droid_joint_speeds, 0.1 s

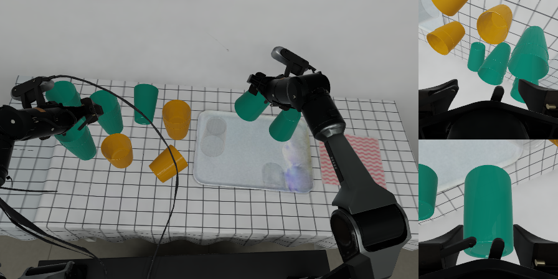R joints 17 101 -97 -2 53 34, 467 -165 235, 56 14 -82, 23 92 31, 64. L joints 5 74 -63 -25 49 -1, 347 287 240, 59 -20 -78, -20 90 -38, 99. Camera 5 10 838, 45 -5 -89, 4 -100 8

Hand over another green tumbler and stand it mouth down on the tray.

[0.20, 0.22, -0.09, -0.71, 0.07, 0.08, 0.76, -0.04, -0.06, 0.21, 0.66, -0.33, -0.06, 0.00]
